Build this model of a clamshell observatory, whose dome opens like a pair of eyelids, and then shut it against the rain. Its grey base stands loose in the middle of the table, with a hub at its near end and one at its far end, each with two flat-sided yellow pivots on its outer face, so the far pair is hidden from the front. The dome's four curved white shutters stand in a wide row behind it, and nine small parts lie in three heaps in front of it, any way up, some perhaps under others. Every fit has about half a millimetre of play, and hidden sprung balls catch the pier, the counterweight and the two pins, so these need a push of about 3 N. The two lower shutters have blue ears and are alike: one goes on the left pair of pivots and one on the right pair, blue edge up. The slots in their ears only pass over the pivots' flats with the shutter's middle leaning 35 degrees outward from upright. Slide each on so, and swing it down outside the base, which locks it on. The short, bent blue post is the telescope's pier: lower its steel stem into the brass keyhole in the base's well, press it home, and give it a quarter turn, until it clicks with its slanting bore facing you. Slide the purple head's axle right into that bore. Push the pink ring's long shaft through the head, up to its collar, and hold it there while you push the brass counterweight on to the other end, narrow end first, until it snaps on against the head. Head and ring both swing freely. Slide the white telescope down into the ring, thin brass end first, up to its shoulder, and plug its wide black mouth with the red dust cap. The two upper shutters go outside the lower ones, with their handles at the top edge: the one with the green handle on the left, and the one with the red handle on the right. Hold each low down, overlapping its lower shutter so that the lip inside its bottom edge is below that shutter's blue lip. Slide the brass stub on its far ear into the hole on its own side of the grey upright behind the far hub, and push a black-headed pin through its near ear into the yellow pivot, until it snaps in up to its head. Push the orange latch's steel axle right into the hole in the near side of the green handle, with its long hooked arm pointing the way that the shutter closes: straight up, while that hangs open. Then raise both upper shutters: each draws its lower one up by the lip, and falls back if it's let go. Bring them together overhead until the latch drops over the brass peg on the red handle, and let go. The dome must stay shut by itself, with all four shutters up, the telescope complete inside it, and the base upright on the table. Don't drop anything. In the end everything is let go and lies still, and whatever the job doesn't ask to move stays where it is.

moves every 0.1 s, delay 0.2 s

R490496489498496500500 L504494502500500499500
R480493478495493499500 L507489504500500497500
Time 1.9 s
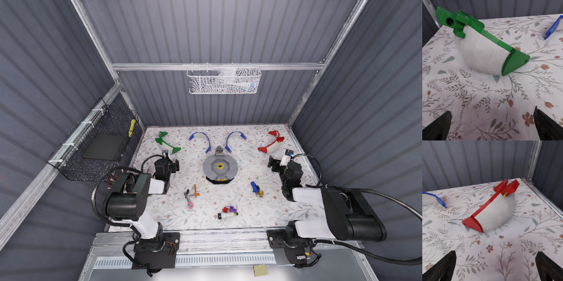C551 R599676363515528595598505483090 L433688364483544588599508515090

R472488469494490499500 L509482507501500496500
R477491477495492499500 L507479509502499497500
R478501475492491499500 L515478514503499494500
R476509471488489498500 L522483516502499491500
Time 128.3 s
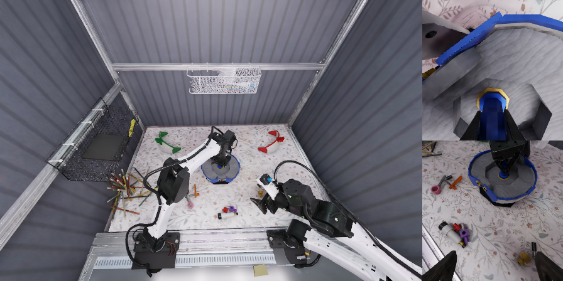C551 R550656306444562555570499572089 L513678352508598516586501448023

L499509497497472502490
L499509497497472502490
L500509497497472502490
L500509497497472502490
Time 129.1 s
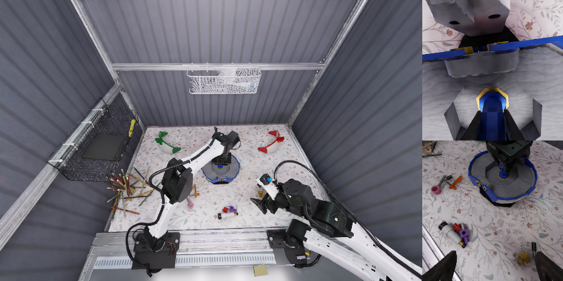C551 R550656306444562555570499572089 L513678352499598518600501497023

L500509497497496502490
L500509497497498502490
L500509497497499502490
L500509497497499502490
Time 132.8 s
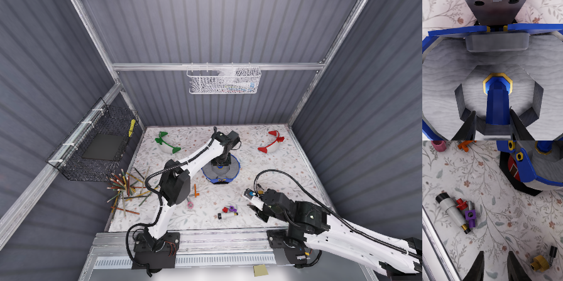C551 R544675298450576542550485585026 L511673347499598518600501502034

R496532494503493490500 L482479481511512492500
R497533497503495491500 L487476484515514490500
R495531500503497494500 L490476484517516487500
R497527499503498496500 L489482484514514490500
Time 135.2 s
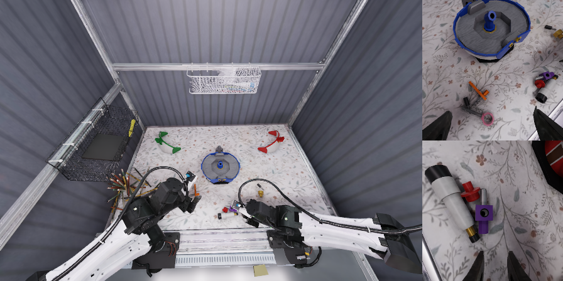C551 R538691296456581540537476590026 L479657305546569556580495440089

R508507499500500497500 L497493493507505497500
R508507499500500497500 L499493495506505497500
R508507499500500497500 L500493497505504497500
R508507499499500497500 L502494499504503497500
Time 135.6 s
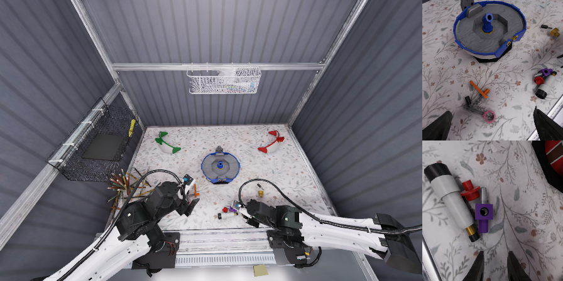C551 R538691296456581540537475590026 L478656303548566557578498437089

R508507499499500497500 L503494499504503497500
R508507499499500497500 L503493500504502497500
R507507498499500497500 L502493500505502497500
R507507498499500497500 L502493500504502497500
R507507498 L503493500504502497500
R507507498 L503493500504502497500
R507507498 L503492501504502496500
R507506498 L503492501504502496500
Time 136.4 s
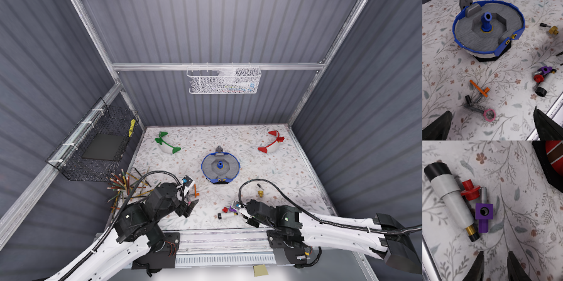C551 R539691296456581540536475590026 L477657302549566557577499436089

R507506498 L503492501504502496500
R507506498 L503492501504502497500
R507506498 L503492501505502497500
R507506499 L503492501505502497500
R506505499 L502492501504502496500
R504504499 L503492501504502496500
R503503499 L503492501504502496500
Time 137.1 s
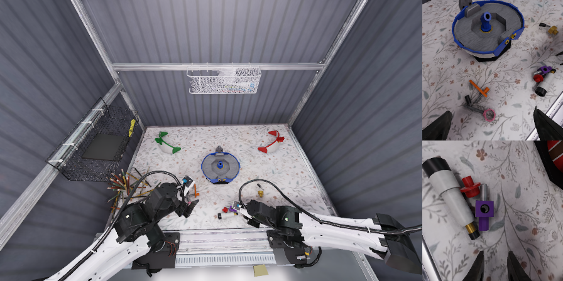C551 R539692295457581540536475590026 L477657302549566557577499436089

R503502499 L503492501505502497500
R503502500 L502492501505502497500
R503502500 L502492501504502497500
R503502500 L503492501504502496500
R503502500 L503492501504502496500
R503502500 L503492501504502496500
R503502500 L503492501504501496500
R503502500 L503492502505501496500
R502502499 L502492502505501496500
R501502499 L502492502504501496500
L503491502504501496500
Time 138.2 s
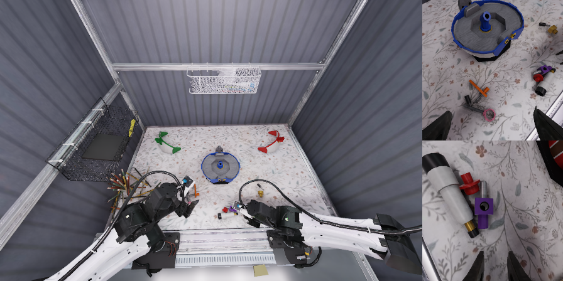C551 R540692295458582539536475590026 L477657302549567556576499435089

L504491501504502496500
R498504500501500500500 L503491501504502496500
R496507500502500500500 L503491502504501496500
R494509501503500501500 L503491501504502496500
R490507502504500502500 L503491502505501496500
R486504503504500504500 L503491501504502496500
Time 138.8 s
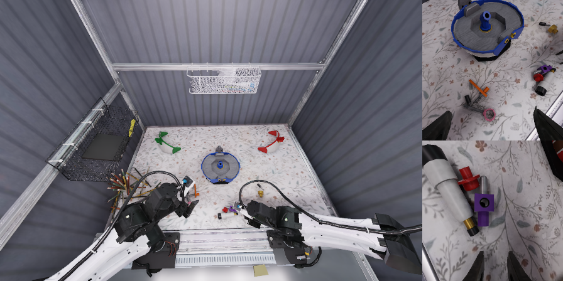C551 R541694295459582540535474590026 L477657301549567556576499435089

R484501504504500504500 L503491502505501496500
R482498504503501505500 L503491502504501496500
R483498502502501504500 L503491501504502496500
R484498501502501503500 L503491502504501496500
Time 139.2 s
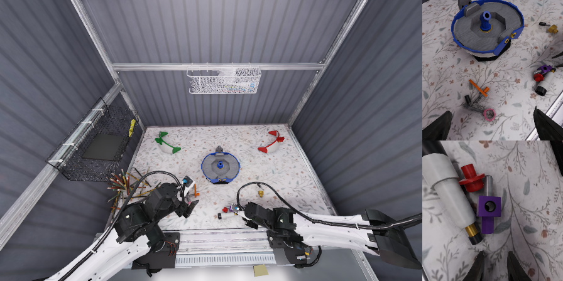C551 R539697295459582541534472590026 L477657301549567556576499435089

R485498500 L503491501504502496500
R488498500 L503491502505501496500
R487498500 L503491501504502496500
R488499500 L503491502505502496500
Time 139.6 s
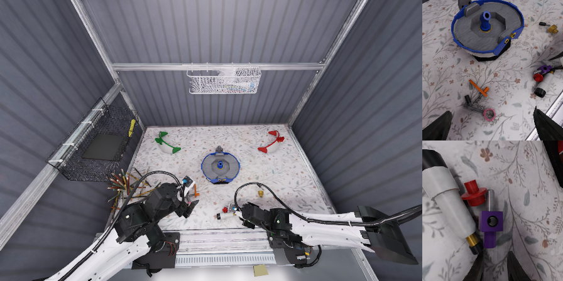C551 R535697296457579543535471589026 L477657301549567556576499435089

R490499499 L503491502504501496500
R490499499 L503491502505501496500
R489499499 L503491502504501496500
R490499499 L503491502504501496500
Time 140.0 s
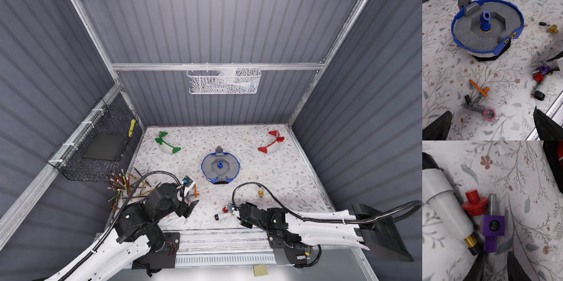C551 R533697297457579544536470589026 L477657301549567556576499435089

R492499498 L503491502504501496500
R494499497 L503491501504502496500
R495499497 L503491501504501496500
R495499497 L503491501504501496500
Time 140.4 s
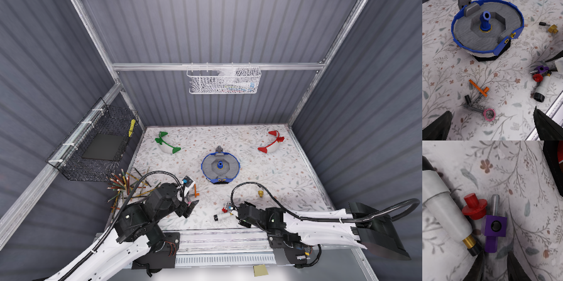C551 R532697297457579544536470588026 L477657301549567556576499435089

R495499497 L503491501504501496500
R495499497 L503491502504501496500
R495499497 L503491502504501496500
R495499498 L503491502504501496500
R496499498 L503491502504501496500
R497499499 L503491502504501496500
R498499499 L503491502504501496500
R498499499 L503492502504501497500
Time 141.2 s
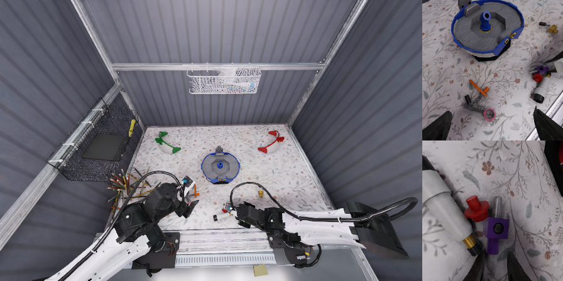C551 R531697297458579544536470589026 L477657301549566557576499435089

R498499499 L503495502503501498500
R498499499 L502496502502501498500
R498499499 L502497502
R498499499 L502497501
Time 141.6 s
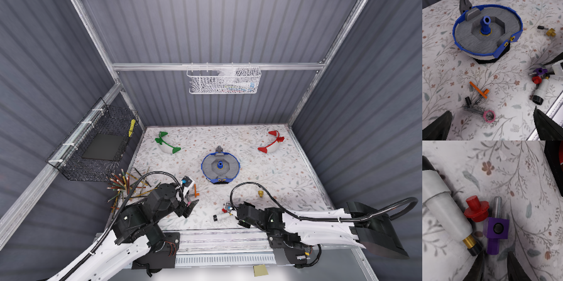C551 R531697297458579544536470589026 L477655302550565558576499435089

L502497502
L502497502
L502497502
L502497502
L502497502
L502497502
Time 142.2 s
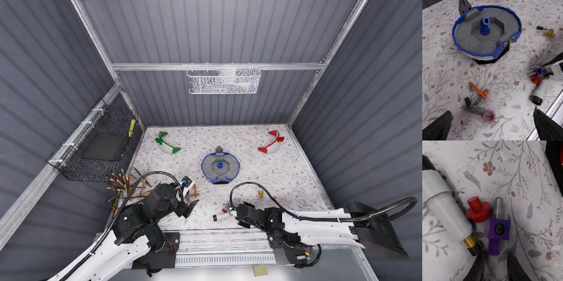C551 R531697296457580543536471589026 L478655301551564558576498435089

L502497502
L502497502
L501498502
L501498501
L501499501
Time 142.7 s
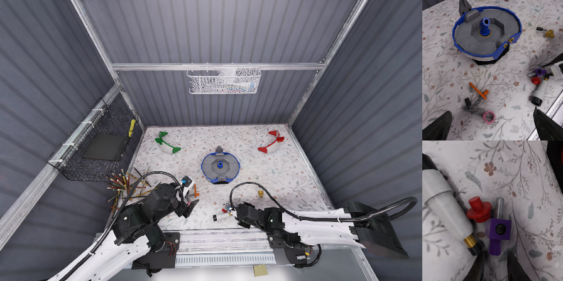C551 R530697296457580543535471589026 L478655302551564558576498435089

R497500501500503500500 L501498502
R494500502499506501500 L501498501
R494500503499507501500 L501498501
R495500505500509501500 L501498501
R496500506501510501500 L501498501
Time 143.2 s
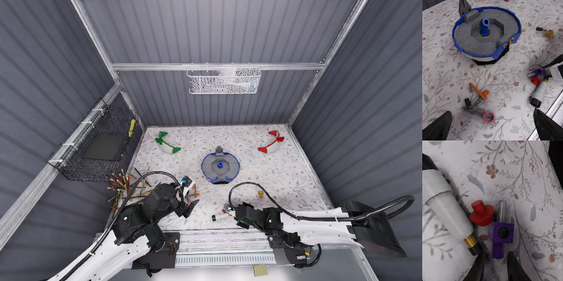C551 R529697296458580542537473589026 L478655302551564558576498435089

R497500505501509500500 L501498501
R500500505501507500500 L501498501
R502500505502505500500 L501498501
R503500505502503500500 L501498501
